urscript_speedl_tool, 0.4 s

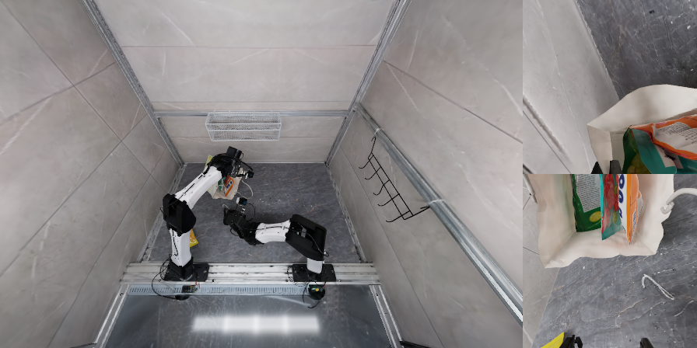R -175 763 382, -54 37 76, 72 67 18, 37. L -151 669 613, 1 73 68, -38 64 -67, 3. Camera 906, 0 77 64, 100 0 0

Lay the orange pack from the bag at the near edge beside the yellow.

speedl(in_tool([0.046, 0.008, 0.021, -0.05, 0.11, -0.10]), a=5) # right
rq_move(151) # right
speedl(in_tool([0.000, 0.000, 0.000, 0.00, 0.00, 0.00]), a=5) # left
rq_move(255) # left
